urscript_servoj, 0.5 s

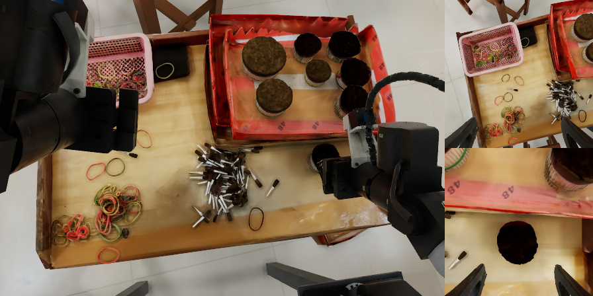R joints 0 63 34 -34 0 -1, 255 -270 86, 46 1 -89, 1 -100 0, 75. L joints -29 87 98 -71 -8 -14, 325 120 290, 50 -11 -86, -22 -98 0, 92. Camera 151 4 655, 27 -9 -96, -13 -99 6
servoj([-0.0069, 1.0918, 0.5886, -0.5849, -0.0079, -0.0129]) # right
rq_move(49) # right
servoj([-0.5034, 1.5250, 1.7070, -1.2348, -0.1456, -0.2377]) # left
rq_move(3) # left

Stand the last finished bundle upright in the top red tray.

servoj([0.0168, 1.0612, 0.5639, -0.5651, 0.0020, -0.0050]) # right
rq_move(47) # right
rq_move(1) # left
